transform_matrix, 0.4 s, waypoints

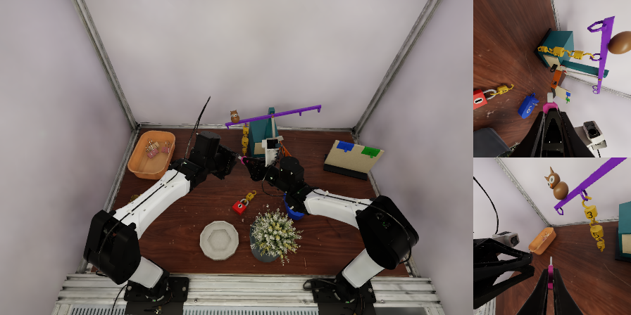R 378 15 213, 68 72 -17, 54 -64 -54, 5. L 370 60 232, 62 -55 -56, 48 -30 82, 24. Camera -147 63 894, 62 -1 -79, 0 -100 2
right matrix: 0.498 0.544 0.675 0.378 -0.272 -0.642 0.717 0.015 0.824 -0.541 -0.171 0.213; gripper: 0.005
left matrix: 0.620 0.483 0.618 0.370 0.780 -0.297 -0.550 0.060 -0.083 0.824 -0.561 0.232; gripper: 0.024

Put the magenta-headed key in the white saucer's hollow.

right matrix: 0.497 0.545 0.675 0.378 -0.271 -0.642 0.717 0.015 0.825 -0.539 -0.171 0.213; gripper: 0.000
left matrix: 0.609 0.483 0.629 0.371 0.790 -0.290 -0.541 0.061 -0.079 0.826 -0.558 0.233
